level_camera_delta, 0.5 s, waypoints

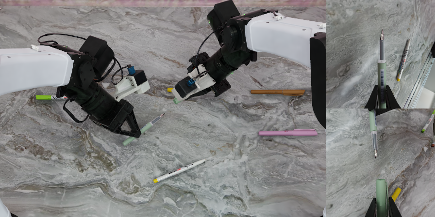R 51 657 468, -60 80 -7, -57 -36 73, 17. L -71 667 368, 60 77 -19, 58 -59 -56, 10. Camera 724, -1 84 54, 100 1 0

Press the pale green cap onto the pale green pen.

R500500500500501499483 L510486502502502494490
